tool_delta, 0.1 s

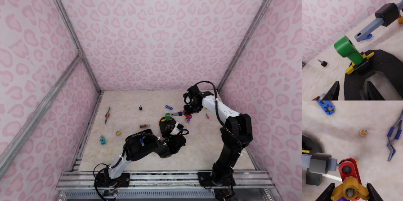R 263 746 536, -6 96 27, 95 -3 32, 45. L 113 806 451, -7 19 98, 81 58 -5, 41. Camera 872, -1 75 66, 100 1 0

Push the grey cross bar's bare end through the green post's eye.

R501491500501500501455 L500500500500500500501
